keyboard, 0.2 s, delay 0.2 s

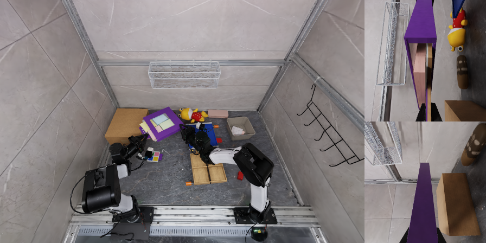R -9 690 541, -60 2 80, 1 100 -2, 23. L -208 697 484, 61 1 79, 1 100 -2, 4. Camera 892, 0 76 65, 100 0 0

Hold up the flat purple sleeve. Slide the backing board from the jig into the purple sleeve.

R> d1 w1 x23 L> s1 x4
